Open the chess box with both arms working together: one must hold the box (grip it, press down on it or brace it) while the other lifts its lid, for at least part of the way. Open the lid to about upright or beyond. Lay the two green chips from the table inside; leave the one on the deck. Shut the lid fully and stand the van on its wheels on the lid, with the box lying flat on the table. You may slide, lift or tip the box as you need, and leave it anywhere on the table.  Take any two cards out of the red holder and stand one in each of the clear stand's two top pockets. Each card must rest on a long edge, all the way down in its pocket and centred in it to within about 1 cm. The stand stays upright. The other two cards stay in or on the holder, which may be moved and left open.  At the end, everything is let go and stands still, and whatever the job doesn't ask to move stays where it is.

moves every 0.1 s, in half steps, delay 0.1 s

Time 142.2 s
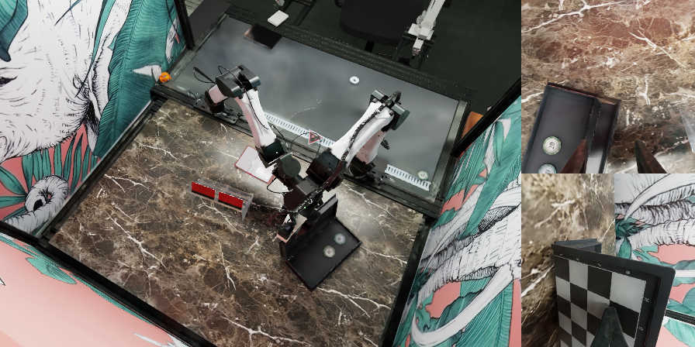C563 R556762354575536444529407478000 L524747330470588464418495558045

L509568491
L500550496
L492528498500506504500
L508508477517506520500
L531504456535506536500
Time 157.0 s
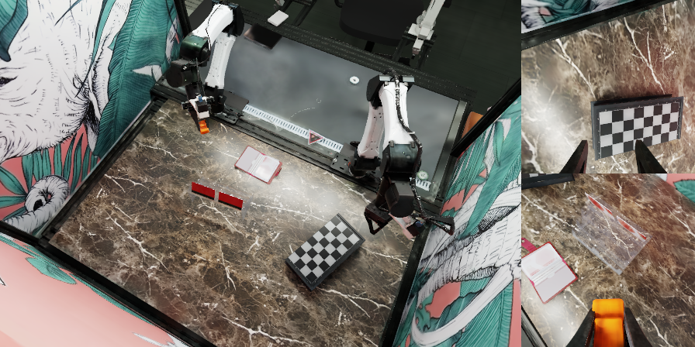C563 R458737408520569430407492465025 L587744331493592461426469440045

R582498364482502500500
R587496361477506499500
R592492358474510498500
R599486357471510497500
R603478353469510494500
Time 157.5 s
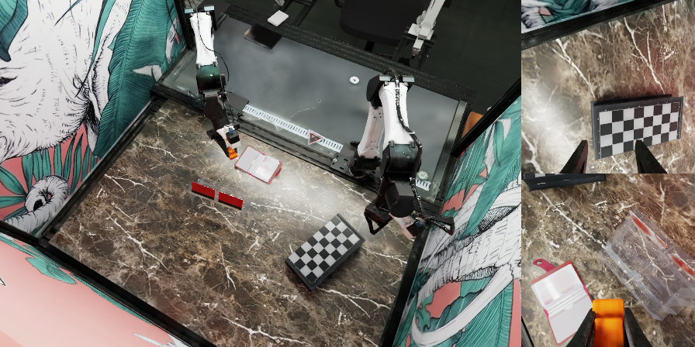C563 R484750388530575441412497452025 L587744331493592461426469440045

R609466347466510491500
R614460344465510489500
R621464348467508488500
R622468350468506487500
R622472354470504486500
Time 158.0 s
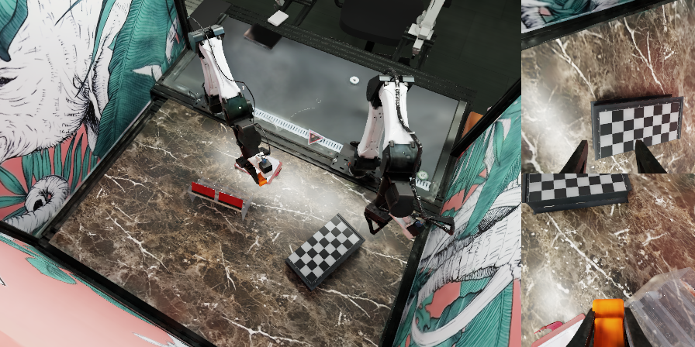C563 R507756369533573440414497449025 L587744331493592461426469440045

R624474358473504487500
R627476360475502486500
R631478363477500487500
R628482366477500487500
R627488372481500490500
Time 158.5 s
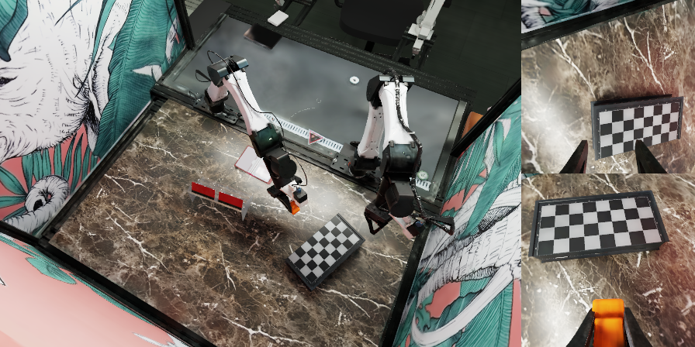C563 R534761346539569439416499445025 L587744331493592461426469440045

R603492396485500492500
R580494417488502495500
R562494433491502496500
R557492436491502496500
R538488453492504498500
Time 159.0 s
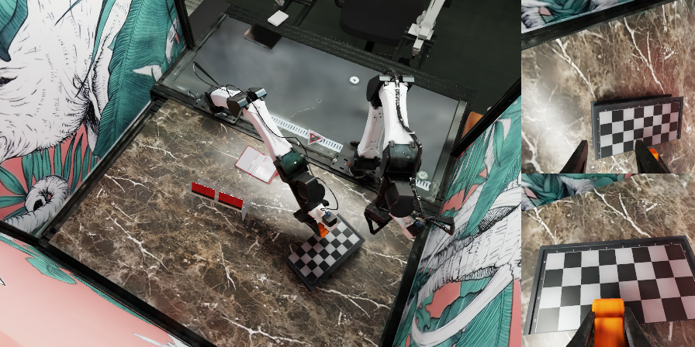C563 R555765328545564438419500442025 L587744331493592461426469440045

R517488473495504498500
R501486488495506498500
R499478485492506498500
R501474481489506497500
R500474479489506497500
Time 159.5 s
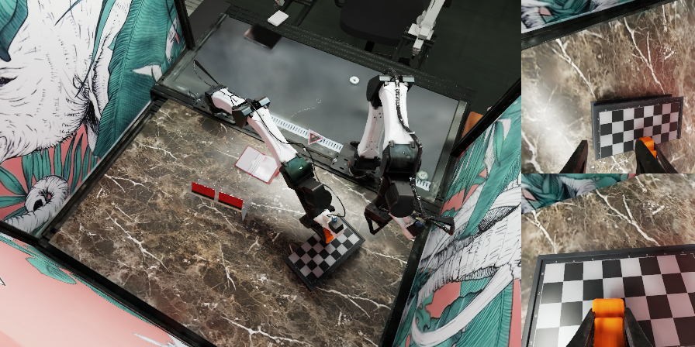C563 R557767327544566439419501442025 L587744331493592461426469440045

R501472481489506497500
R502476483489504497500
R501484486492502498500
R502490490494502497500
R502492492
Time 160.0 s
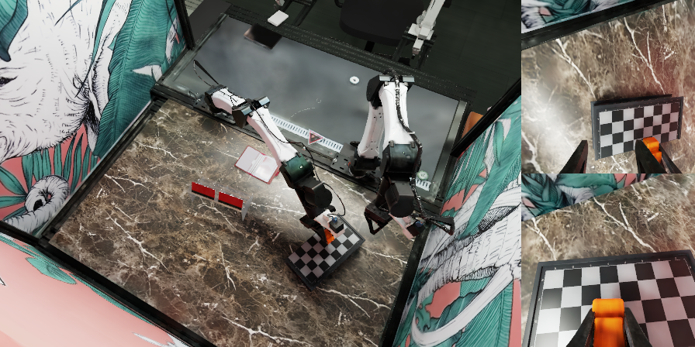C563 R557764325544564437418500443025 L587744331493592461426469440045

R502496495
hold
hold
R499504503
R499504503
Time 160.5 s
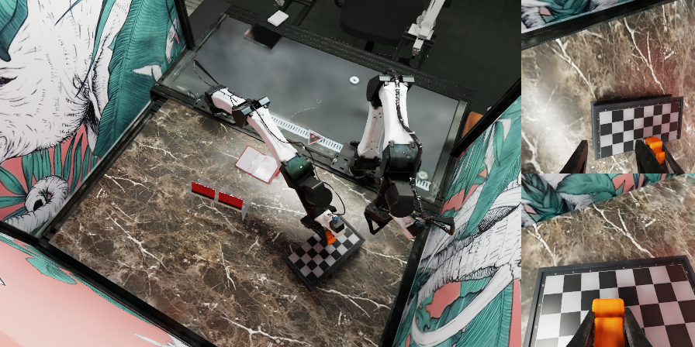C563 R558763324545561435418500443025 L587744331493592461426469440045

R499506503
R499506503
R499506503
R499506503
R499506503
R499528498
R500552496
R502552495
R502548495
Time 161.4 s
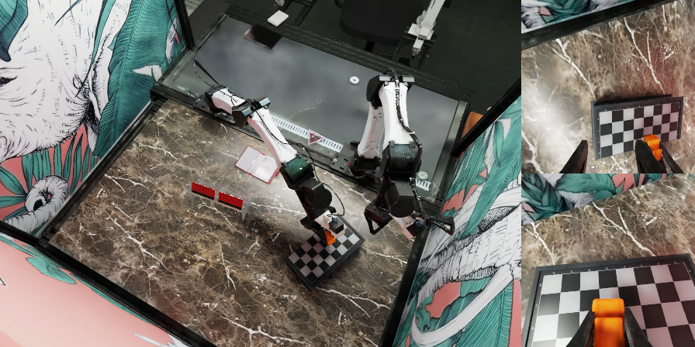C563 R558766324544562435418500443025 L587744331493592461426469440045

R500532496
R500518496
R502508495
R502504495
R500500496
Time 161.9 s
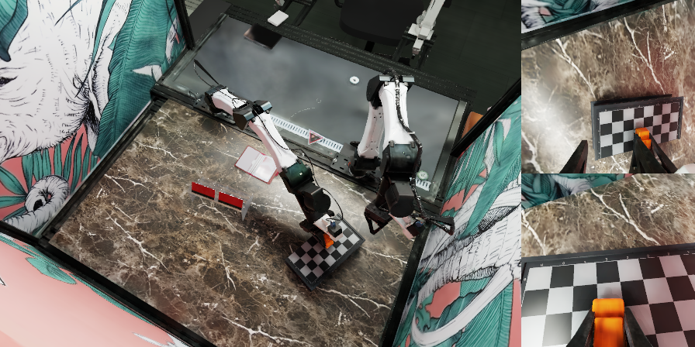C563 R558772324544563436418500443025 L587744331493592461426469440045

R500502496
R499504498
R499504498
R499504498
R500506500
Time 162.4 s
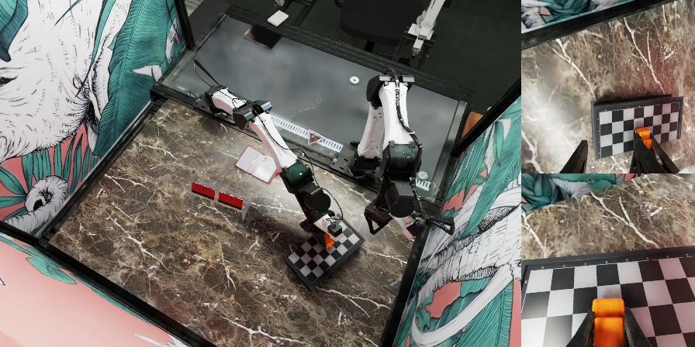C563 R558771324544562435418500443025 L587744331493592461426469440045

R500506500
R500506500
hold
hold
hold
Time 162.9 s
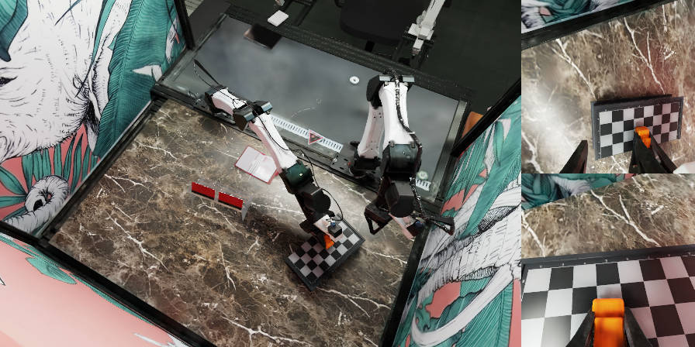C563 R558772324544562435418500443025 L587744331493592461426469440045

hold
R500496500500500500530
R500498500500500500530
R500498500500500500518
hold
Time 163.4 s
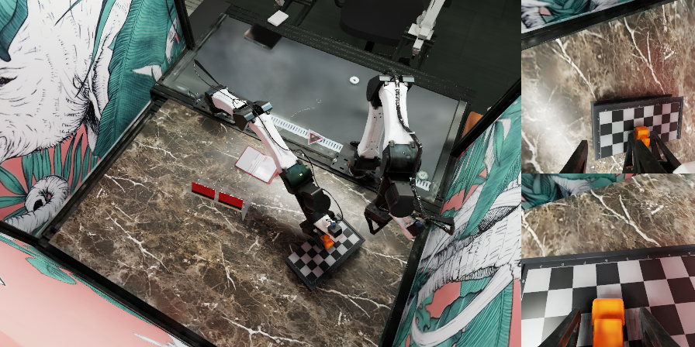C563 R558772324544562435418500443054 L587744331493592461426469440045

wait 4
R490478515
R479456529
R471432543
R468396546
R471366543494500497500
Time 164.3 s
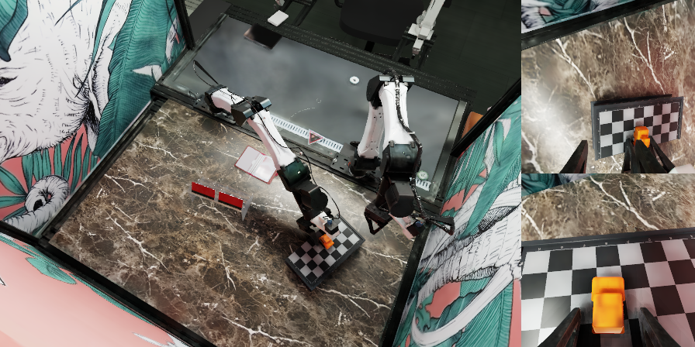C563 R555774329543565437418500443054 L587744331493592461426469440045

R471346540491500496500
R471338543494500497500
R465344546
R472392537
R481434528
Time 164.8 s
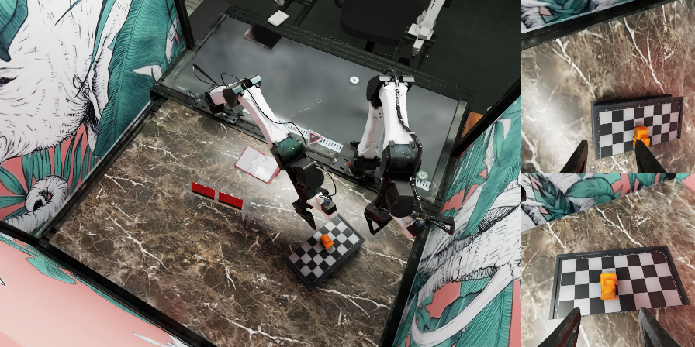C563 R551750335545562435418500443054 L587744331493592461426469440045

R489462517
R491470514
R492464511
R495462507
R494460506
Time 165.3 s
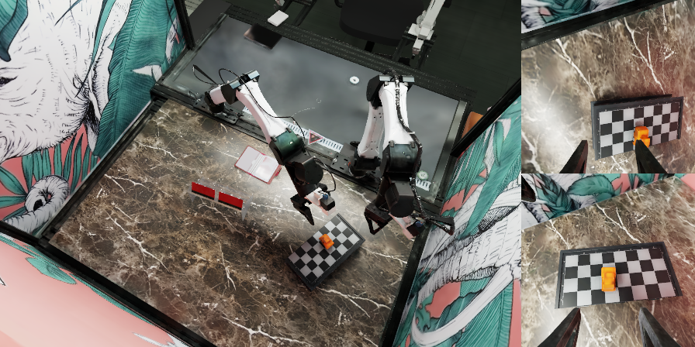C563 R549749337543564437418500443054 L587744331493592461426469440045

R497460504494500497500
R498466501494500497500
R500480500
hold
R501508497
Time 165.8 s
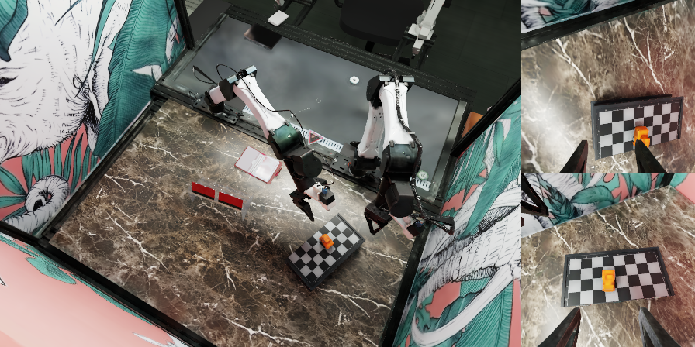C563 R548743338544562435418500443054 L587744331493592461426469440045

R501508497
R501508497
R501508497
R501508497
R501508497
R501508497
R503508496
R501508497
R502508499
R502510499
R502510499
R500510500
R500510500
R500510500
R500510500
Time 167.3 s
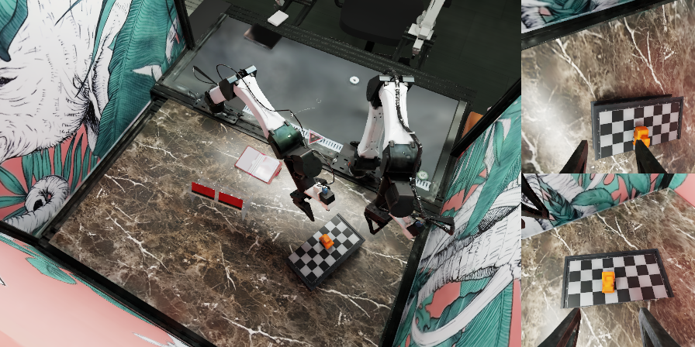C563 R549742337545561435418500443054 L587744331493592461426469440045

R500510500
R500510500
R500508500
R500506500
hold
hold
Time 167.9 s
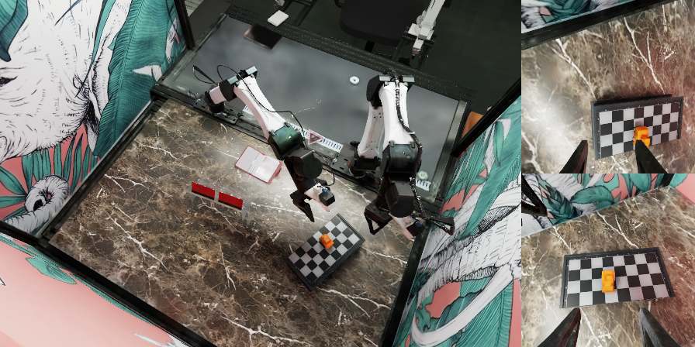C563 R549743337544562435418500443054 L587744331493592461426469440045

done
